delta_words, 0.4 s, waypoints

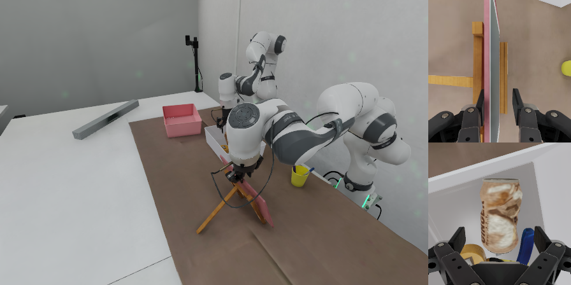R 99 643 1164, 10 100 1, 99 -10 14, 88. L 111 509 590, 13 89 43, 83 -33 44, 34. Camera 727, 0 53 85, 100 0 0

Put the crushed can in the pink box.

R right 6 down 50 tipaway 0 close 1 L left 4 up 13 near 2 tipnear 2 tipleft 3 open 45
